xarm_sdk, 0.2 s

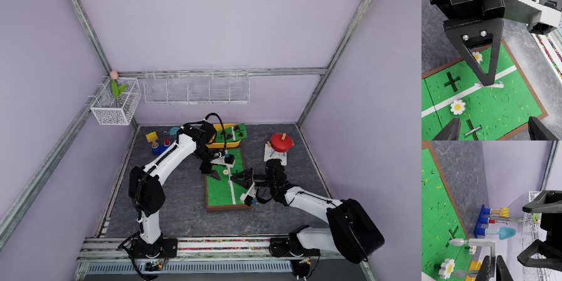R 246 -44 166, 18 96 -21, 9 20 98, 5. L 260 10 204, -24 -57 -79, -92 40 -1, 66. Camera -118 54 877, 64 0 -77, -1 -100 -1
right.set_servo_cartesian([245.8, -43.6, 166.5, 102.1, -2.8, 168.5])
right.set_gripper_position(41)
left.set_servo_cartesian([260.2, 10.5, 204.3, -179.3, -38.3, -114.1])
left.set_gripper_position(605)

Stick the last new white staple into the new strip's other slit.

right.set_servo_cartesian([236.8, -37.3, 168.4, 101.6, -3.7, 171.4])
right.set_gripper_position(0)
left.set_servo_cartesian([257.0, 7.3, 206.1, -179.6, -39.9, -115.0])
left.set_gripper_position(616)
